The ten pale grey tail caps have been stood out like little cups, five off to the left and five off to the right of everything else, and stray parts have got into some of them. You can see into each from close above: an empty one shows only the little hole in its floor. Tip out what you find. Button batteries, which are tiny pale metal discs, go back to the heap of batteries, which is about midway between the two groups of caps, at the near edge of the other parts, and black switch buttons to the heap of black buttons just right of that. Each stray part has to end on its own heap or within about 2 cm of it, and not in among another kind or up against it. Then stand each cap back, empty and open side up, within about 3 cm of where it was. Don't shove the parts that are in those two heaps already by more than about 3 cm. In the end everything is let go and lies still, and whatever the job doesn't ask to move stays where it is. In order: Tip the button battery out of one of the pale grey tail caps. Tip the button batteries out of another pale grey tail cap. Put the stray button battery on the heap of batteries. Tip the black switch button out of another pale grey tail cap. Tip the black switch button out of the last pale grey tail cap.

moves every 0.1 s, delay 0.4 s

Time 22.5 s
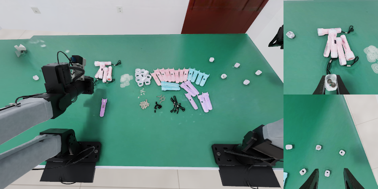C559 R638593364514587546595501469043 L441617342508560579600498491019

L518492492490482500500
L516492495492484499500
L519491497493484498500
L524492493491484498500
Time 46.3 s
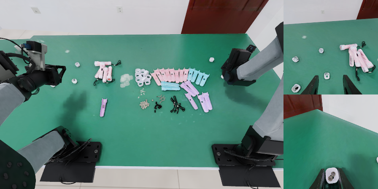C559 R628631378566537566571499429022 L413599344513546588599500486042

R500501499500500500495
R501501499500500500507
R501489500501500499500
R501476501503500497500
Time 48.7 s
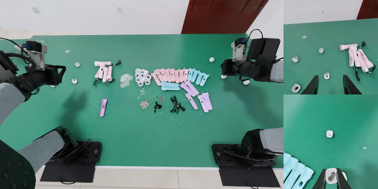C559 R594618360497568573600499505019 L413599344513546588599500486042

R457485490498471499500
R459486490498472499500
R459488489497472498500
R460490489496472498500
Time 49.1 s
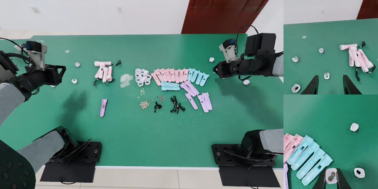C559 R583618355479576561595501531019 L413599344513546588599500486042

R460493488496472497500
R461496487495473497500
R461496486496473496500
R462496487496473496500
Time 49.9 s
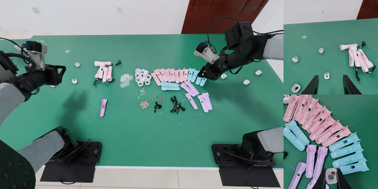C559 R561616345464588531566501575019 L413599344513546588599500486042

R478498491499483495500
R480499492500484496500
R481499492499486496500
R479499491499485495500
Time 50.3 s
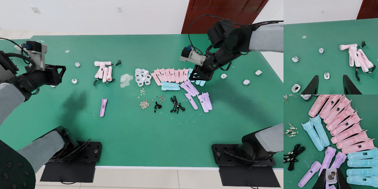C559 R550616341465592515544503590019 L413599344513546588599500486042

R485499493499489497500
R488498495500491498500
R488498495499492498500
R487499494499491498500
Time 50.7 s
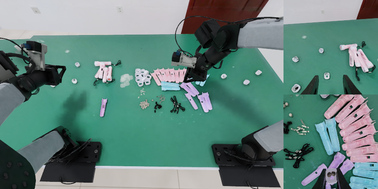C559 R544616338469595508529502596019 L413599344513546588599500486042

R487499494499492498500
R489499494499493498500
R489499494499493499500
R489499494499493499500
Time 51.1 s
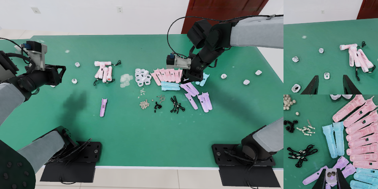C559 R541616337472596505521501598019 L413599344513546588599500486042

R491499495499495500500
R494499496499496500500
R496498497
R496498497
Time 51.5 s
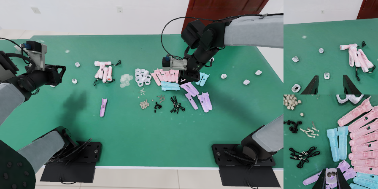C559 R539616336475597503515501599019 L413599344513546588599500486042

R495498497
R496499497
R496499496
R496499496
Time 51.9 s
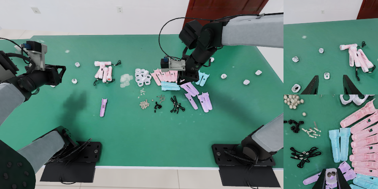C559 R538616336476597503513500599019 L413599344513546588599500486042

R496499496
R496499496
R496499496
R496499497
R496499498
R497499499
R497499499
R497499499
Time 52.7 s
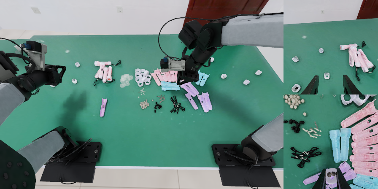C559 R538616335476597502512501599019 L413599344513546588599500486042

R497499499
R497499498
R498500498
R498500498
R498500498
R498500498
R498500498
R498500498
R498500498
R488500493499493498500
R478501489499486494500
R471502487500480492500
R473502490502478490500
R475502492504478489500
R475502493505478489500
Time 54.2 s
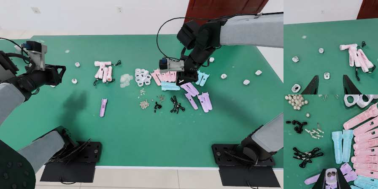C559 R534616333477597498505503600019 L413599344513546588599500486042

R476503493506478488500
R476504493507478488500
R476505494508478488500
R477506494508477489500
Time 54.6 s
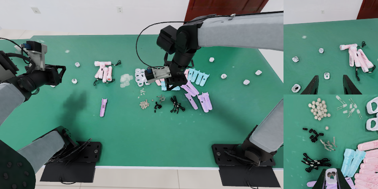C559 R523617327488599493480504598019 L413599344513546588599500486042

R477507495508477489500
R477507495509477489500
R478508496511478489500
R480508496512479488500
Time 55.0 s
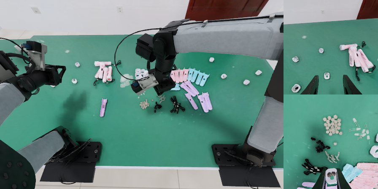C559 R513618322500600496457503590019 L413599344513546588599500486042

R489508501514482485500
R496508506517485484500
R503508511519487483500
R505507513521489483500
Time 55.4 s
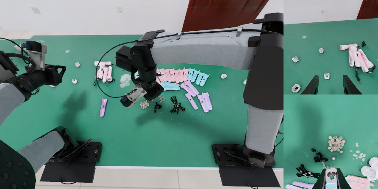C559 R504621317509599504436503577019 L413599344513546588599500486042

R506505513521490484500
R505503513520491486500
R506501512519493487500
R506500512517494488500
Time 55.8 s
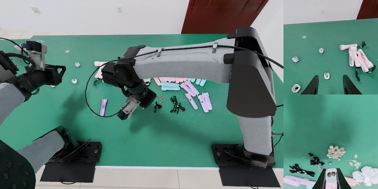C559 R502624316522595520425503566019 L413599344513546588599500486042

R507500511516495489500
R505498510515495491500
R505496509513496493500
R506497508512497493500
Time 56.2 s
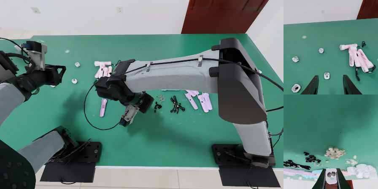C559 R502626317530588537419503559019 L413599344513546588599500486042

R507497508512497492500
R508497507512497492500
R507496506512497493500
R507494506512497493500
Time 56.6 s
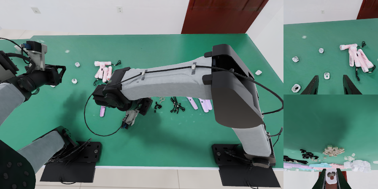C559 R501625318532582547416502554019 L413599344513546588599500486042

R508494506512498492500
R508494506512498492500
R506494507512497493500
R504492507512497495500
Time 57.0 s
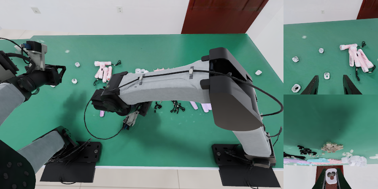C559 R501623318534576555414501551019 L413599344513546588599500486042

R505491507512497494500
R506491506513497494500
R505492506513497494500
R505492506513496494500
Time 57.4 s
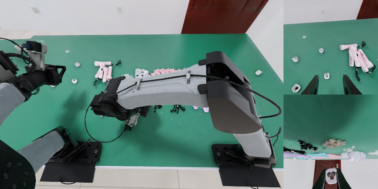C559 R502621318536570561412503548019 L413599344513546588599500486042

R506495506510497495500
R507498505508499496500
R506499505506500497500
R506499505506500497500
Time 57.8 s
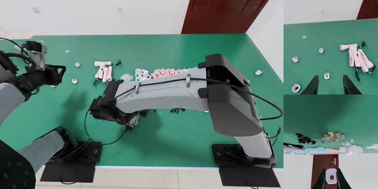C559 R502619319536564568411502545019 L413599344513546588599500486042

R506500504505500497500
R505500504505500497500
R505500504505500497500
R505500504504499497500
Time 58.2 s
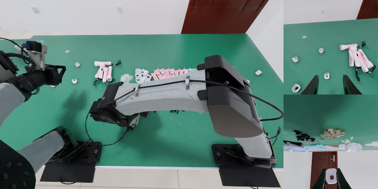C559 R502618319536562570410502544019 L413599344513546588599500486042

R505500504504499497500
R505500504504499497500
R505500504504500498500
R505500504504500498500
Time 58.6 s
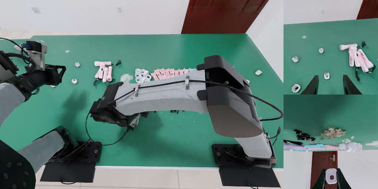C559 R502618319536561570410502544019 L413599344513546588599500486042

R505500504504500498500
R505500504504500498500
R505500504504500498500
R504500503504499498500
R502500503503500499500
R501500502
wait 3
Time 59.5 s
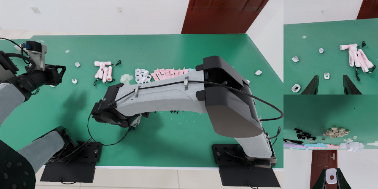C559 R504618320537559572410503544019 L413599344513546588599500486042

R503500502498503501500
R507499503495505503500
R514498506490510506500
R519496506485514509500
R524493508483518512500
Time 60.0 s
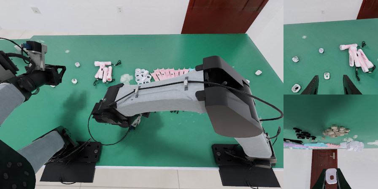C559 R504618320537558572410502544019 L413599344513546588599500486042

R524487507482519515500
R523485504483519517500
R523487503483520517500
R524489502484521517500
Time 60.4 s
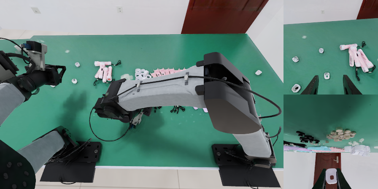C559 R507620321542564564414504551019 L413599344513546588599500486042

R523491502485521517500
R523491502486522517500
R522490502488522518500
R522489502490523518500
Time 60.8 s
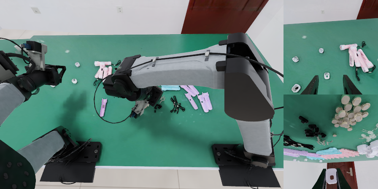C559 R516618326543579543427503569019 L413599344513546588599500486042

R521489502491523518500
R520490504492524519500
R519490504494524519500
R519491505495525519500
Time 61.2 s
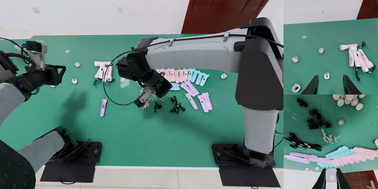C559 R525618328541588523444504583019 L413599344513546588599500486042

R518490505496525519500
R518490506497525519500
R518490506498525518500
R517489506499525518500
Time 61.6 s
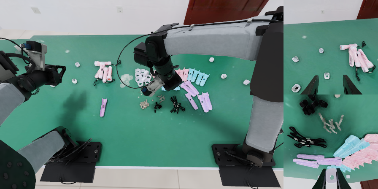C559 R533617331534594509466504594019 L413599344513546588599500486042

R517489506500525518500
R517489507501525518500
R517489507502525518500
R517489508503525517500
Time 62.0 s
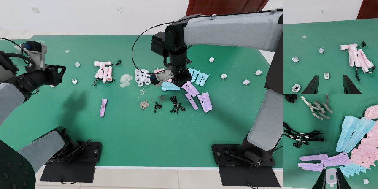C559 R542618334523597499491503600019 L413599344513546588599500486042

R517489508503525517500
R517489509504524517500
R517489509505524517500
R517489509506524517500
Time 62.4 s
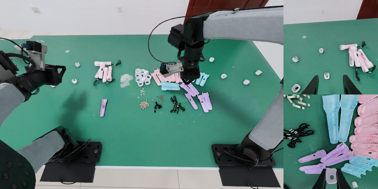C559 R550618338511599497516501599019 L413599344513546588599500486042

R517488509507525516500
R517488509507525516500
R517488510508524515500
R518488511508524515500
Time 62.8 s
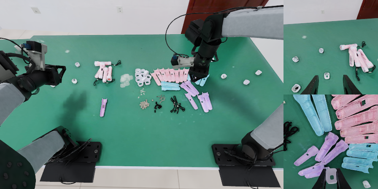C559 R558618341499600501541500591019 L413599344513546588599500486042

R518488511509524514500
R519488511510524514500
R519487510510524513500
R519487510510524513500
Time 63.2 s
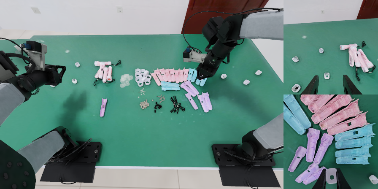C559 R566618345490599510563499578019 L413599344513546588599500486042

R519487511511524512500
R520488512512524511500
R521488511512524510500
R521488511512524509500
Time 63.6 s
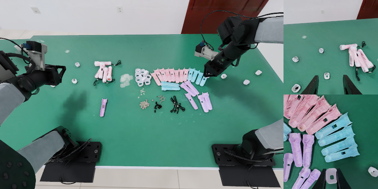C559 R574618349486597522580498560019 L413599344513546588599500486042

R523488511512525508500
R524488512513525507500
R527488511513525506500
R528488511513526504500
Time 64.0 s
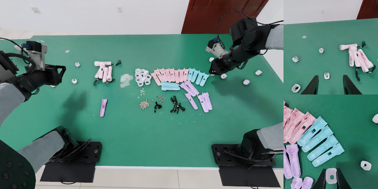C559 R581618353487592537593498538019 L413599344513546588599500486042

R529488511513526503500
R530489511513526502500
R532489510513526502500
R533488510513527500500
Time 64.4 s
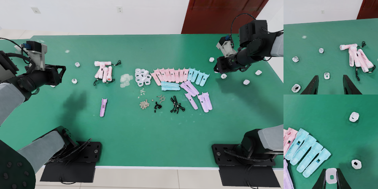C559 R589618357494586550599499514019 L413599344513546588599500486042

R533488510513527499500
R534490510513527498500
R534493508512527498500
R535498507510527497500
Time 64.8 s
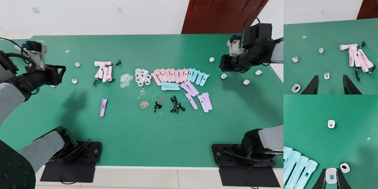C559 R597617361508580560599499489019 L413599344513546588599500486042

R536500507510527497500
R537500508510527495500
R537501507510527495500
R538505509511527493500
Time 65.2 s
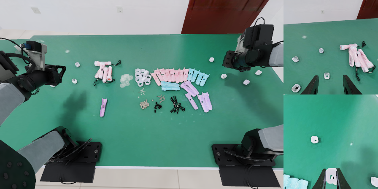C559 R605615366526570566594499465019 L413599344513546588599500486042

R539506512513526491500
R534512512512519491500
R528515510510512491500
R523516506507507492500
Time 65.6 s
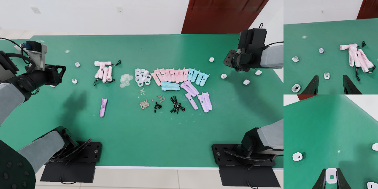C559 R614618369546562564582498443019 L413599344513546588599500486042

R519519501503504493500
R515516501501502494500
R513512501501501495500
R511509501501501495500
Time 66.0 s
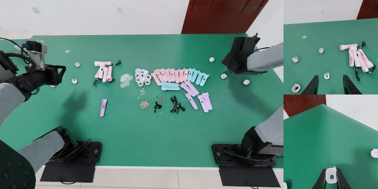C559 R622623375560547564572502431019 L413599344513546588599500486043

R511508501500501495500
R510507501500501496500
R510506501501501496500
R510505502502500496500
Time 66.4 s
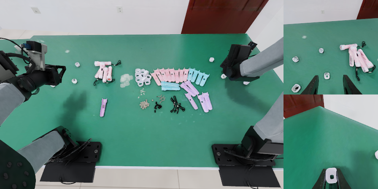C559 R624628376563543565571502430019 L413599344513546588599500486043

R510505501500500496500
R509503499499500497500
R508503498
R507503498
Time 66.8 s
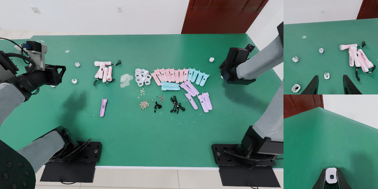C559 R625631377565538566571501430019 L413599344513546588599500486043

R507503498
R507503498
R507503498
R507503498
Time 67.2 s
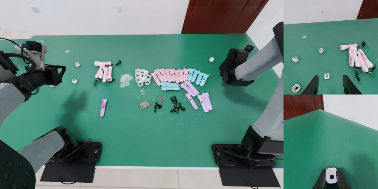C559 R625631378565536567571501430019 L413599344513546588599500486043

R507503498
R505503498
R503503499
R502503499
R502503499
R502503499
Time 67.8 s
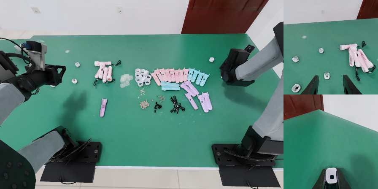C559 R627631378565536567571500430019 L413599344513546588599500486043

R502503499
R502503499
R501503499
R501503499
R501502499
R500502499
R500501500499500500524
R499500500499500500524
R498485502502500498513
R496471505505499497500
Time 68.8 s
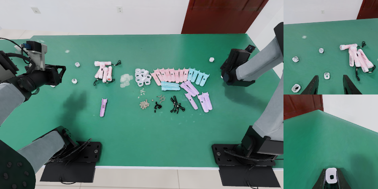C559 R627631378566536566571500430019 L413599344513546588599500486043

R491450504506496495500
R486430504509494494500
R473430501508489497500
R462446495504484502500
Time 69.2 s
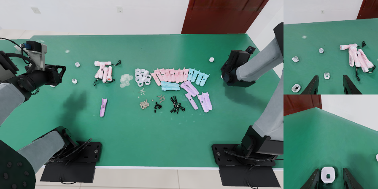C559 R628632377566537565570497429041 L413599344513546588599500486043

R460468495501484504500
R454477496500481506500
R450481495498479507500
R457481497501482506500
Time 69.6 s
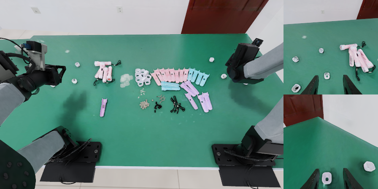C559 R626619373564536568574495433041 L413599344513546588599500486043

R455478498502481507495
R451483493498479508495
R457482495499482506500
R455479497500481506500
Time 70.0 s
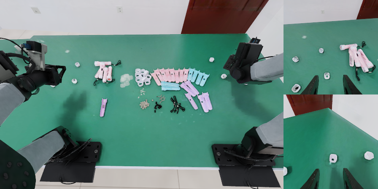C559 R616618369551545573583494445041 L413599344513546588599500486043

R451483493497479507500
R457482495500482506500
R455480495500481506500
R451485490497480506500
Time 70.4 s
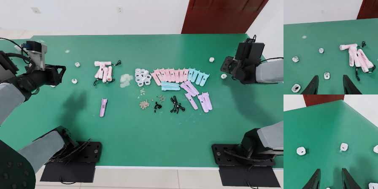C559 R607618364538555574590495458037 L413599344513546588599500486043

R457484493499483505500
R455480495500482505495
R452481491497480505495
R458478496500483504500
